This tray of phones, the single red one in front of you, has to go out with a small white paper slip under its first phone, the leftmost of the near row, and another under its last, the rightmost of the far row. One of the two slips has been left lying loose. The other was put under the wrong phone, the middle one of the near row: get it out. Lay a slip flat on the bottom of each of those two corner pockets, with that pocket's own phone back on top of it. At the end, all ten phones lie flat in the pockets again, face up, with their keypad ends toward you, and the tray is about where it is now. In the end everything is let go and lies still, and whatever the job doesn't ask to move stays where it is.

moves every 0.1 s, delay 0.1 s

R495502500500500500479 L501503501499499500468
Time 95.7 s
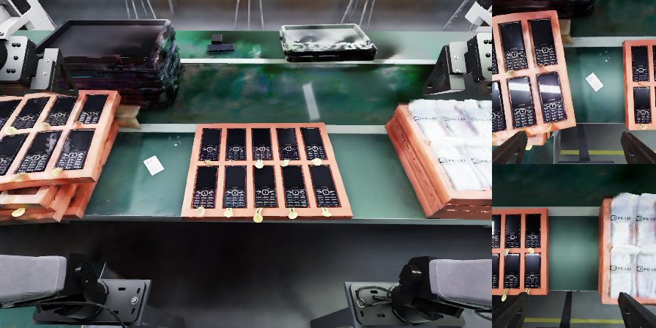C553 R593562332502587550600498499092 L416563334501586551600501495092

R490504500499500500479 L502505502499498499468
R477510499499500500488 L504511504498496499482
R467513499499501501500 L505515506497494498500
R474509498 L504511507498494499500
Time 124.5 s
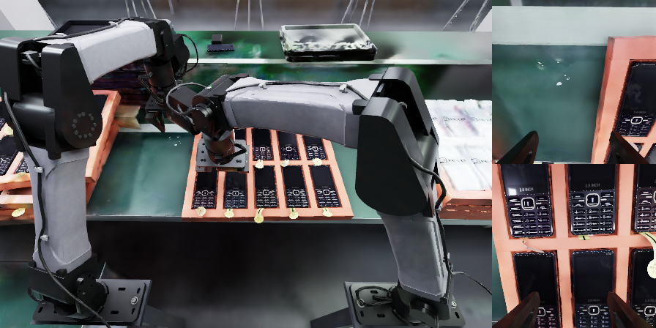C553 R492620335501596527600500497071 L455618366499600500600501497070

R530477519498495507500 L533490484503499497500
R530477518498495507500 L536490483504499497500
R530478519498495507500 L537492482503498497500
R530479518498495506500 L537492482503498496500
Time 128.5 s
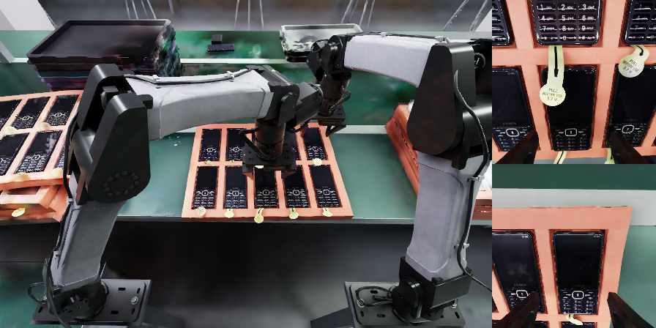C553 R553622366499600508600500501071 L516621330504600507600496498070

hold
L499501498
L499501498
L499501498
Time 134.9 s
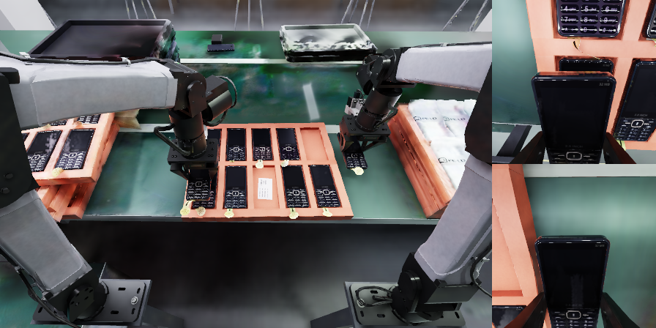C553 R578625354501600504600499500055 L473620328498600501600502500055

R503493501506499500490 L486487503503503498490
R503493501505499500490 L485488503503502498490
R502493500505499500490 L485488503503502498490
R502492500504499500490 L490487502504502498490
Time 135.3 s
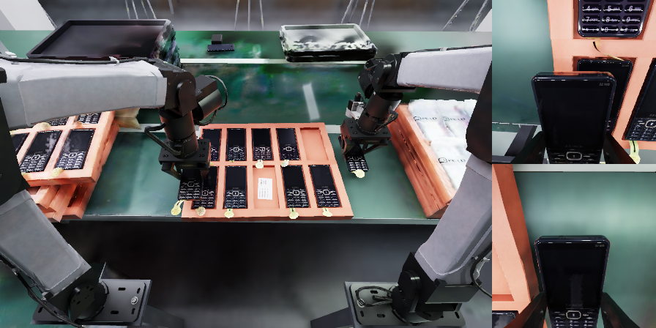C553 R579627354501600505600499501055 L469620328497600500600503499055

R501494500504499500490 L491487502504503498490
R500495500503499500490 L491487502504502498490
R500497499 L490488503503502498490
R500499499 L490488503503501499490
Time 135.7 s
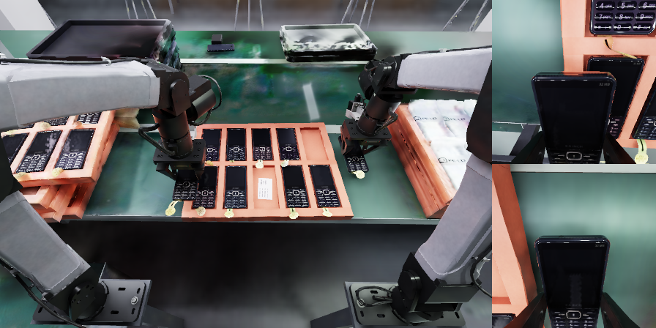C553 R580628354501600505600499501055 L467620328497600500600503499055

R500498499 L492488503503502499490
R500496499 L495488502503502499490
R500495500 L496488501503502498490
R500495499 L496488501503501498490
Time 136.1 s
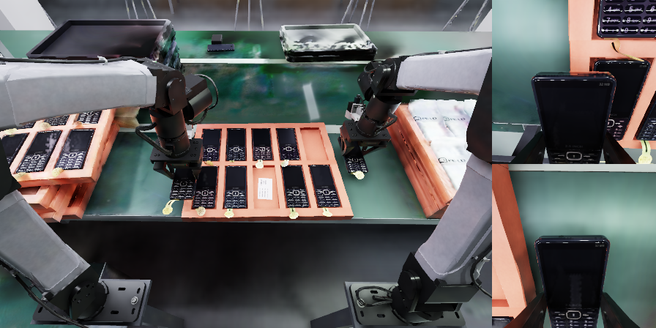C553 R580629354501600506600499501055 L465620329497600500600503498055

R500495499 L496488501503501498490
R500495498 L497488502504501498490
R500494499 L498489501503501499490
R500493500 L499494500
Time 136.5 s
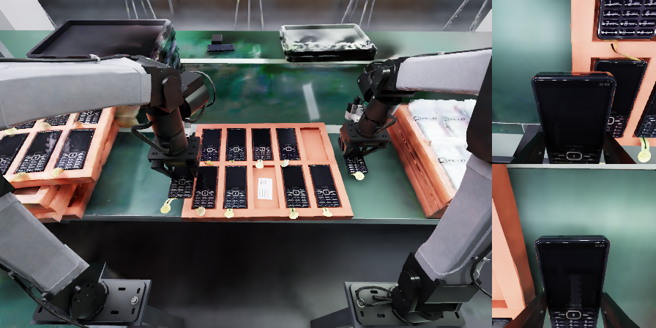C553 R580629353501600505600499502055 L465618329499600502600501498055

R500492502 L499498499
R500492502
R500493502
R500494501
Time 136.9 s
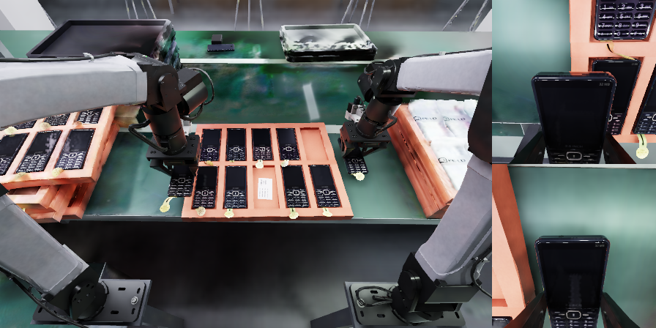C553 R580629353501600506600499502055 L465617329500600503600500497055

R500497500
hold
hold
hold
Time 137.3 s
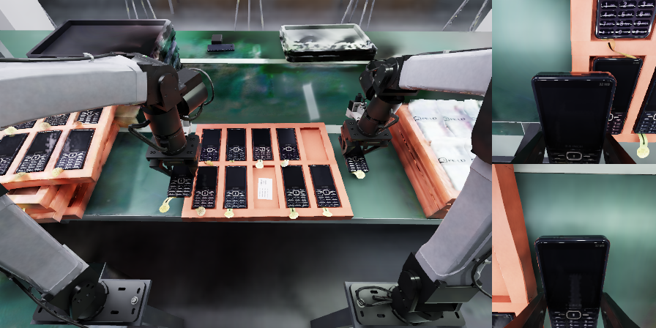C553 R580628354501600508600499502055 L465617329499600503600501497055

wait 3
R500505499498500500490
R500509498497500500490
R500513497495500500490
R500516496494500500490
R500518496494501500490
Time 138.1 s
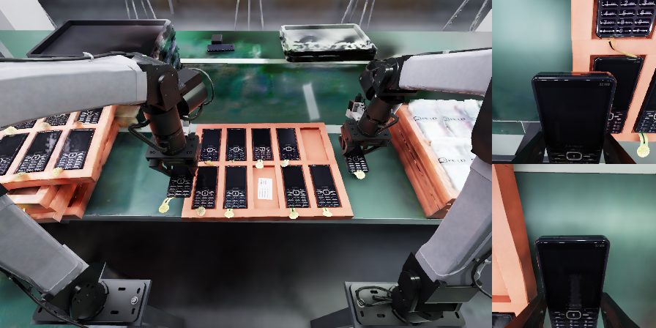C553 R580628354501600507600499502055 L464617329499600502600501497055

R500520496493500499490
R500521496493500499490
R500519496494501500490
R500519496494501500490
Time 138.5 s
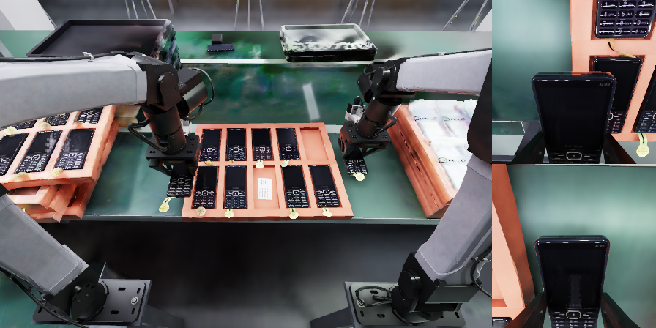C553 R580630353501600505600499502055 L465616329499600502600501497055

R500519496494500500490
R500519495494500500490
R500518496494500500490
R500515496495500499490
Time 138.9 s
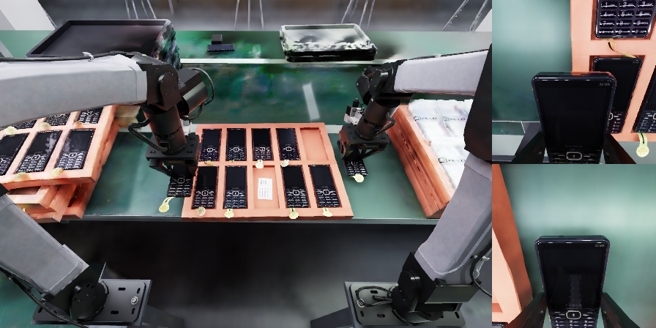C553 R580631353501600503600499502055 L465616329499600502600501497055

R500514496495500500490
R500514497495501500490
R500514497495501500490
R500511498496500500490
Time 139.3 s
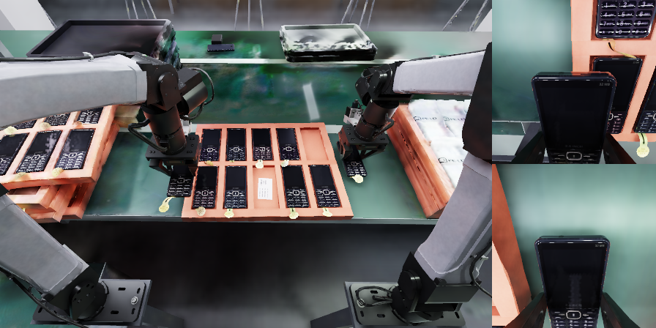C553 R580632353501600503600499502055 L465616329499600502600501497055

R500505499
R500504499
R500504499
R500504499498500500514
R500504499498501500513
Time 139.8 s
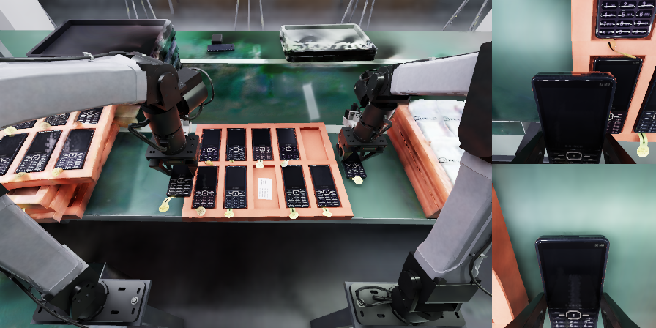C553 R580634352501600501600499502056 L464616329499600502600501497055

R500504499499500500509
hold
R500498501
R500498501
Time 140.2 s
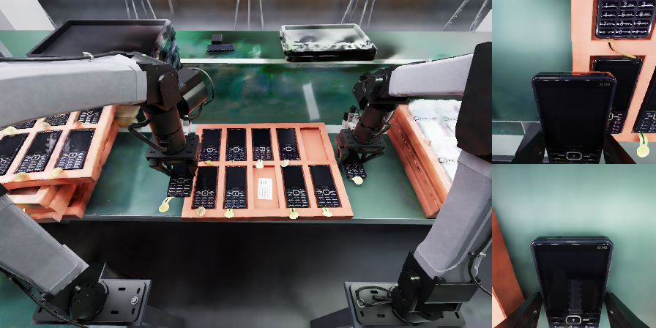C553 R580635352501600499600499502066 L464616329499600502600501497055

R500494502
R500490503503500500500
R500478505506500500500
R500466506509501500500
R499452508513501500500
R497441509516500500500
R484445502513500500479
R472454494509500501479
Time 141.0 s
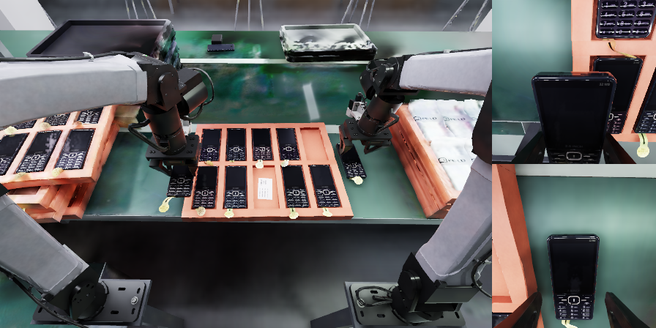C553 R580625354501599511600499502062 L464616329499600502600501497055

R468466489505501501489
R462477484502501502500
R462483481500503502500
R459487478499504502500
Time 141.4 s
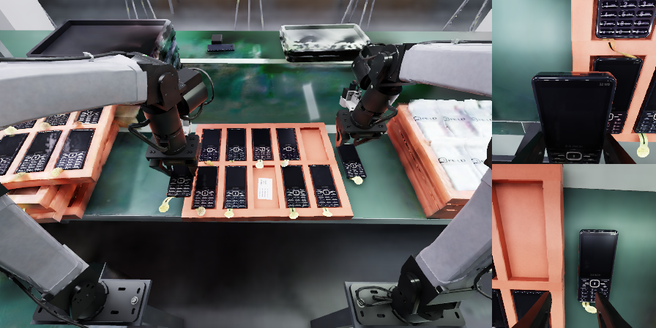C553 R571618353500599516600500504046 L464616329499600502600501497055

R470489481499504501500
R470491479499504501500
R469492478499505501500
R463492475498504501500
